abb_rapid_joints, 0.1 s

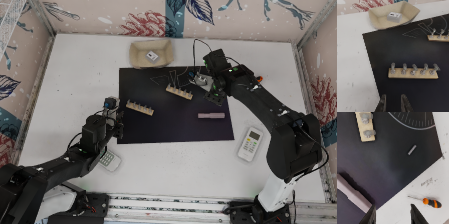R joints 25 110 87 -49 12 -42, 408 -151 106, 36 -5 -93, 84 -41 35, 41. L joints -21 74 13 33 -4 -2, 313 199 80, 85 -25 -47, -28 -96 0, 19. Camera -41 17 891, 42 0 -91, 5 -100 2
T_ROB_R: MoveAbsJ [25.1,109.7,87.3,-49.0,12.0,-41.9], vmax, fine, tool0;
T_ROB_R: g_MoveTo 40.9;
T_ROB_L: MoveAbsJ [-21.0,73.7,12.7,33.0,-3.8,-2.1], vmax, fine, tool0;
T_ROB_L: g_MoveTo 18.8;

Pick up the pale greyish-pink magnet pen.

T_ROB_R: MoveAbsJ [30.8,121.3,103.9,-76.3,13.0,-55.2], vmax, fine, tool0;
T_ROB_R: g_MoveTo 40.3;
T_ROB_L: MoveAbsJ [-20.2,73.7,13.6,35.1,-2.5,-1.8], vmax, fine, tool0;
T_ROB_L: g_MoveTo 18.6;
